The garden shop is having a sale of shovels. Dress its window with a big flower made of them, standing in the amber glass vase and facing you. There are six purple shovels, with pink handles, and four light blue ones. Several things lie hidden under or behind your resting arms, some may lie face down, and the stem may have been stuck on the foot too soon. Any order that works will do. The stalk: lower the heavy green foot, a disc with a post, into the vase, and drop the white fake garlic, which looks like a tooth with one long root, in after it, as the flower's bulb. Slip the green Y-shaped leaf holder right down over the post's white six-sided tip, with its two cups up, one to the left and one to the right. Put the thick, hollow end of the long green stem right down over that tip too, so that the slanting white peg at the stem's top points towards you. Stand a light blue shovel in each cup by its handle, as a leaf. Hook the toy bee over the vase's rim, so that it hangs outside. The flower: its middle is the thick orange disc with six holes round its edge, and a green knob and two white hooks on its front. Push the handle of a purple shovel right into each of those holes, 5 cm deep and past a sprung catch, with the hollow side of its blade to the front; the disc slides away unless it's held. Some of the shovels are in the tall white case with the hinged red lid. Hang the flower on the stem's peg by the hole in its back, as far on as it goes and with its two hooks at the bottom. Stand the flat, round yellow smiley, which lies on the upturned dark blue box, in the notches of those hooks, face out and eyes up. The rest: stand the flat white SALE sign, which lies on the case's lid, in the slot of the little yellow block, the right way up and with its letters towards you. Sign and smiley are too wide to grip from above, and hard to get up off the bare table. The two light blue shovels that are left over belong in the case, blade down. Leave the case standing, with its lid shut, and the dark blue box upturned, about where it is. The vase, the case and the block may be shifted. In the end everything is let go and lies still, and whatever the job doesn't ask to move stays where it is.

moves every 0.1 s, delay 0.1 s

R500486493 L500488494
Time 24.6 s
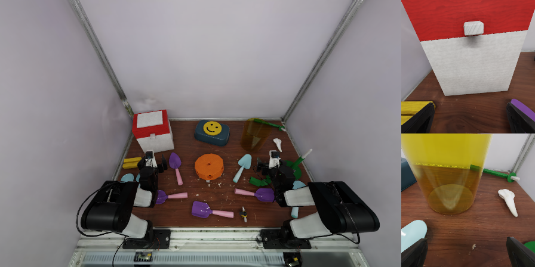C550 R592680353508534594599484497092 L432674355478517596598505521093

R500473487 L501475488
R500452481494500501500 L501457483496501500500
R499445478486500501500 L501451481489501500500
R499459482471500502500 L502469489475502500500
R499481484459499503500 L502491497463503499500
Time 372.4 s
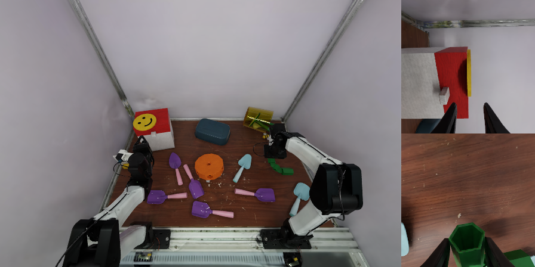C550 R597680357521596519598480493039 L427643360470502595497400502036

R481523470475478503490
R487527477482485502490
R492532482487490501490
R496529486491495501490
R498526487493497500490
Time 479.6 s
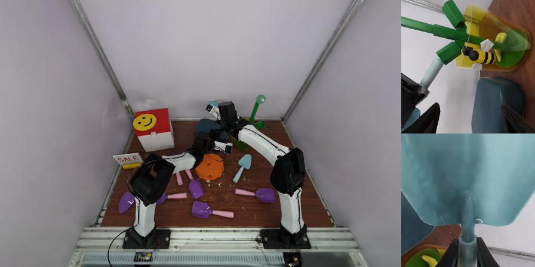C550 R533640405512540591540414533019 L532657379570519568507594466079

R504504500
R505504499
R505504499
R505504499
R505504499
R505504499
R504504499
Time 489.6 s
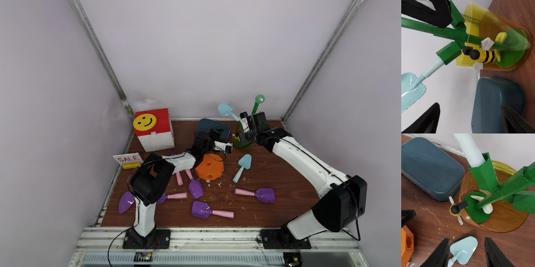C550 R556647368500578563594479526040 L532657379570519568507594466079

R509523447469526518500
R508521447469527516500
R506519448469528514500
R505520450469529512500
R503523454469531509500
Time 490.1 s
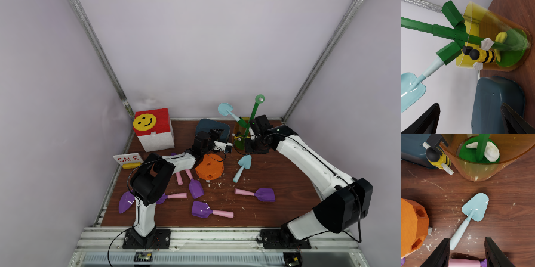C550 R561654351499594533600501498040 L532657379570519568507594466079

R501526458468532507500
R497536470468531505500
R494544480469530503500
R491546493475524502500
R489544502481519501500
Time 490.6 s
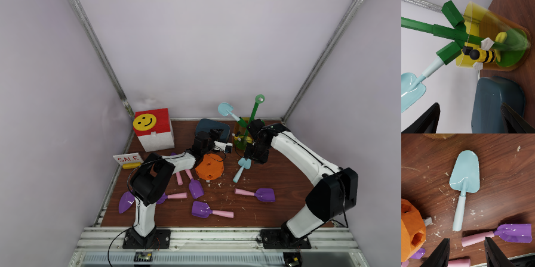C550 R563664343499600505594503465040 L532657379570519568507594466079

R489534507488512501500
R489527511493508501500
R491522511496505501500
R491522511496504501500
R493517508496502501500
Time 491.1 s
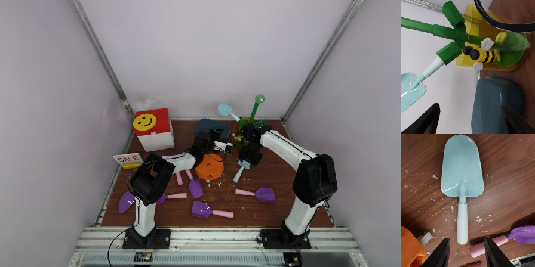C550 R560677346498600492587498451040 L532657379570519568507594466079

R494513504496502500500
R496508501496501500500
R497506500496501500500
R497506499496501500500
R497506499495501500500
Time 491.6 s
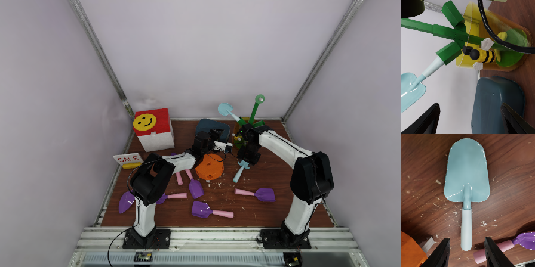C550 R559680348498600492587498450040 L532657380570519568507594466079

R498506497495501500500
R499505496496500500500
R500502494497500500500
R500500495
R501500496
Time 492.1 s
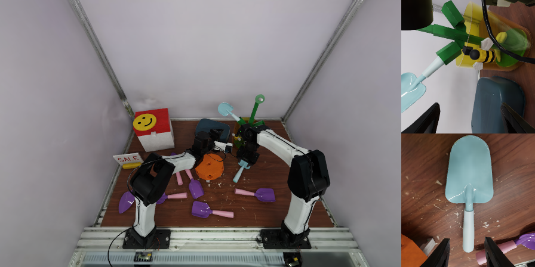C550 R559681348497599490586497450040 L532657380570519568507594466079

R501500498
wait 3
R499510498
R499519497
R499528496
R498528499
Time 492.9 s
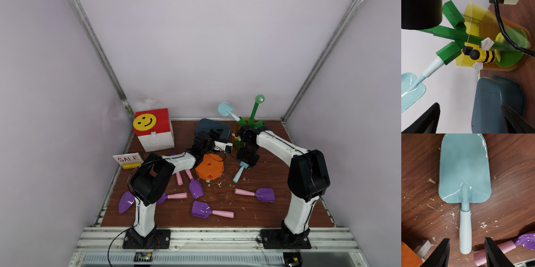C550 R559684346498599487586495450040 L532657380570519568507594466079

R497525503
R496522505503501501500
R496519504
R496517503
R496515503
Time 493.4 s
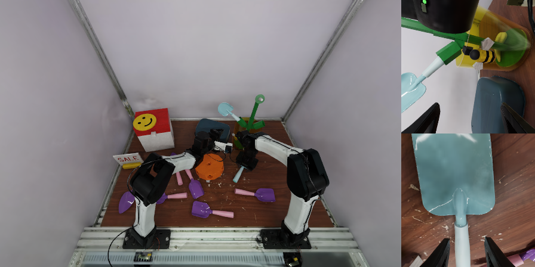C550 R560691345498599487586495449040 L532657380570519568507594466079

R496515502
R497515501
R497515500
R497513501
R497511501
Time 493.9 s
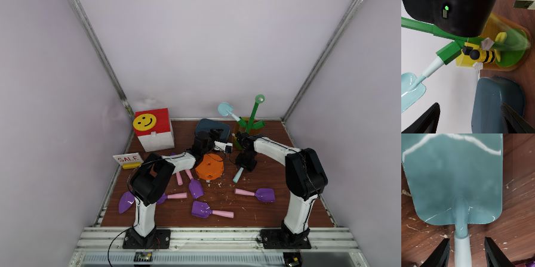C550 R559695345497599488585496448040 L532657380570519568507594466079

R497508501
R498507500
R498506500
R498506499
R498506499
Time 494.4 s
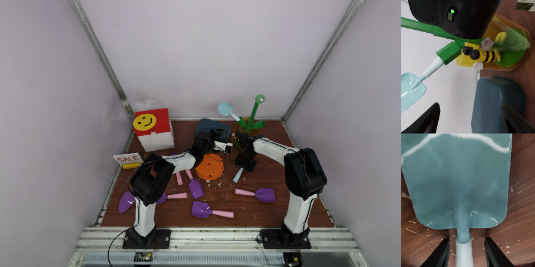C550 R559696346497599489586497448040 L532657380570519568507594466079

R498505499
R499503500
hold
hold
R500500501500500501460
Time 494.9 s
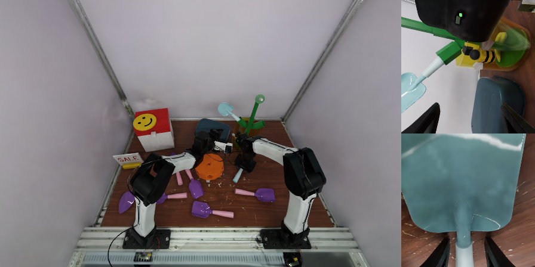C550 R559697345497599489586496449040 L532657380570519568507594466079

R500500501500500501460
R501500500500500500483
R501500499499500500482
R501500499499500500482
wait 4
R501486498
R501472496
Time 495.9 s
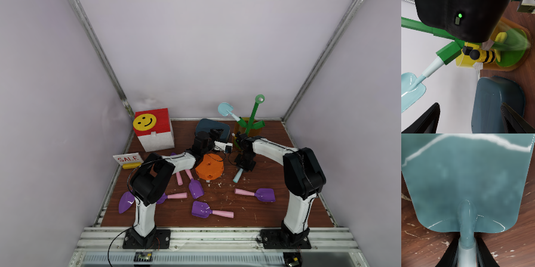C550 R558697346497599489586497449018 L532657380570519568507594466079

R505452490501500500490
R509434486504500500490
R518418485510503500490
R526411486514506499490
R535416503521512497490
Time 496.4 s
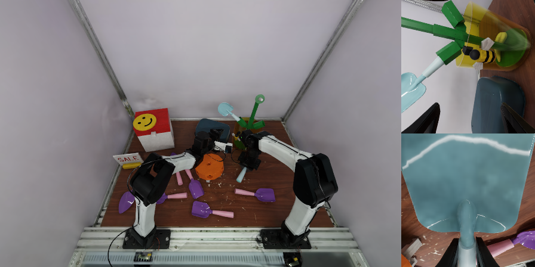C550 R561681341496599490585498448018 L532657380570519568507594466079

R541425518525517494490
R542436536528521493490
R542441548531523493490
R542443557533525493490 L509500497
R542440563536526494490 L519500494
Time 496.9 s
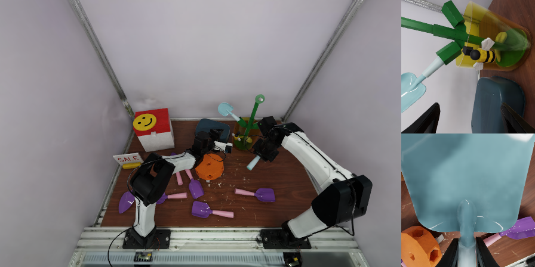C550 R575658348501599516573510432018 L532657380570519569507594466079

R543435567539526495490 L528500492
R545434567540527495490 L536501489
R548433564539527495490 L536504488
R550432561539528496490 L533505490
R553432557539528496490 L531505492
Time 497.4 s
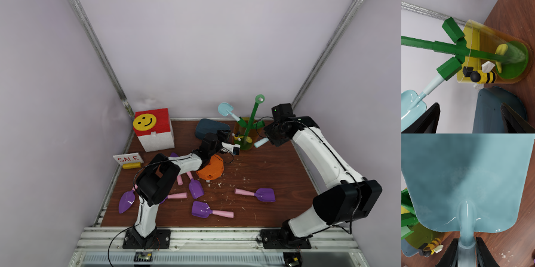C550 R590641368516587547552533421018 L543656376571518568507594467079

R555433551540528496490 L530505493
R552440543538527497490 L521505494
R548446536537525497490 L511505497
R533466527530519498490 L504505499
R520486520524514498490 L502504500
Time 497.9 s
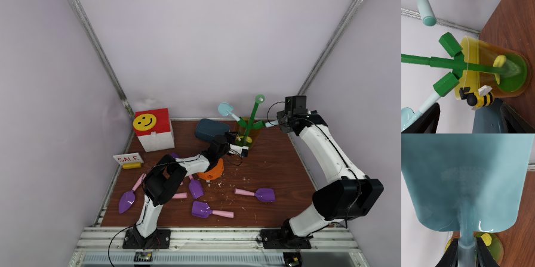C550 R606629381534568565531557424018 L551656374571518568507594467079

R503499515517509498490 L503503500
R492499514515507498490 L503503499
R492486513515505498490 L503503499
R496481511514504499490 L503503498
R501480509512504500490 L503501498
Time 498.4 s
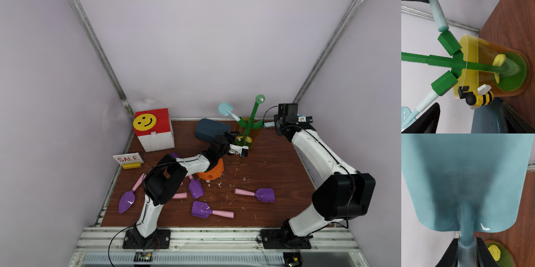C550 R608635385542560568525565428018 L551657375570519569507594466079

R501481507510503500490 L502500499
R501482506509503499490
R502482505509503499490
R502484504508502499490
R502487503506502499490
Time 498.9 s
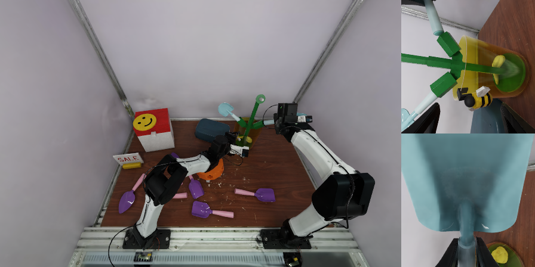C550 R607633386543556571523569431018 L551657374570519569507594466079

R502491501504501499490
R501493499
R500495498
R500497498
R499497498
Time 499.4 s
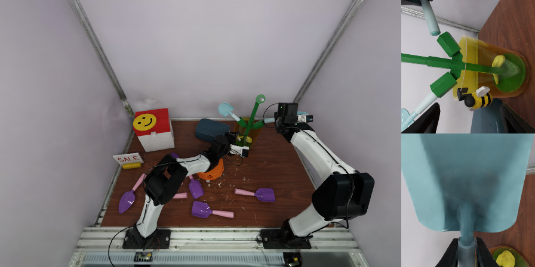C550 R608631387545553572523571434018 L551657374570519569507594466079

R499497498
R499497498
R500497498
hold
hold
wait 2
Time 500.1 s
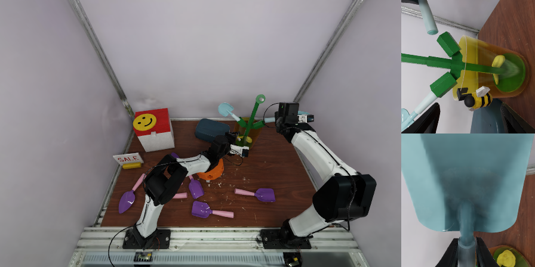C550 R608630386545552573523572435018 L551657374570519569507594466079

R499505503499498501490
R499509505499497502490
R498512505499497502490
R498514506499497502490
R497512505500497502490
R498511505
R499511505
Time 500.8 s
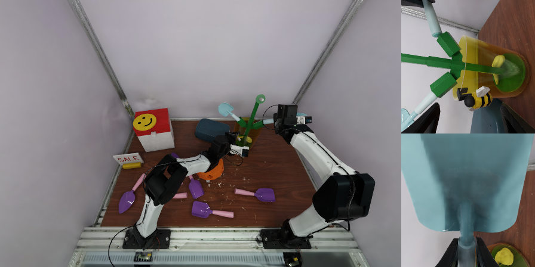C550 R607633387542553573524572434018 L551657374570519569507594466079

R500508505
R498507505500499500490
R496507505500499498490
R497507505
R500507504
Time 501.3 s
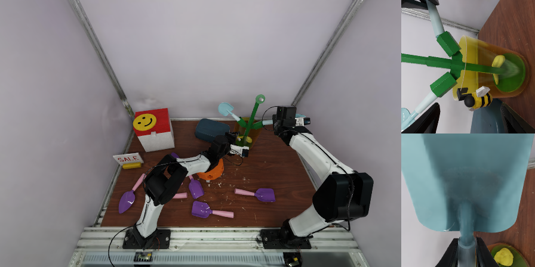C550 R607636387541553574524572435018 L551657374570519569507594466079

R500505504
R500505504
R500506503
R500506503
R500507502
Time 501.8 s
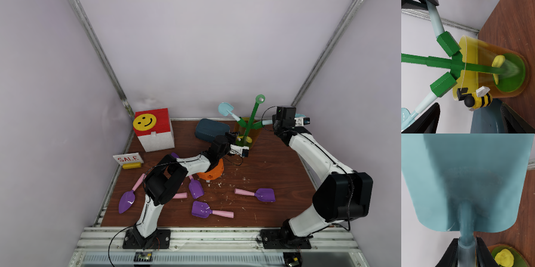C550 R607635387542552575525572436018 L551657374570519569507594466079

R500507502
R500505501
R500503500
R501502500
R501502499
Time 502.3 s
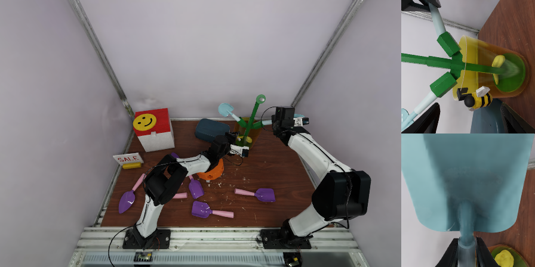C550 R606636388542552574525572435018 L551657374570519569507594466079

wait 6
R498501500498500497490
R496500501497500494490
R494499502497500490490
R493497502497499488490
R495496502496500487490
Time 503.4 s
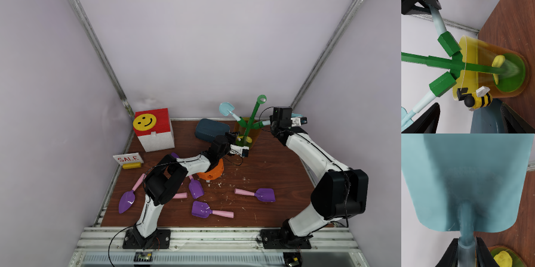C550 R605637388544551574529570434018 L551657374570519569507594466079

R496495502496500487490
R495497502496501486490
R492498502495501486490
R490499503495501486490
R491499503496501487490
